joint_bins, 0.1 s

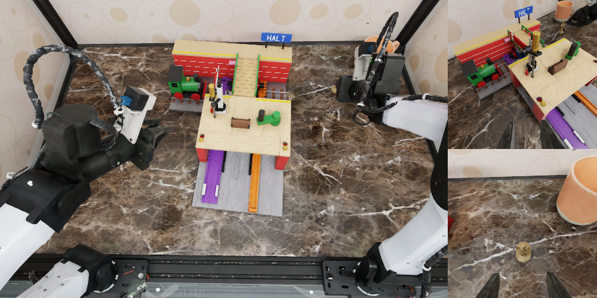R joints -2 108 61 8 -1 -1, 500 -327 87, 77 -2 -64, -3 -100 0, 47. L joints -20 52 40 -18 14 10, 280 154 221, 69 -53 -49, -62 -79 -2, 26. Camera -3 5 702, 43 3 -90, 1 -100 -3

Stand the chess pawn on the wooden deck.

128 130 129 130 127 127 130 128 128 128 128 128 128 74
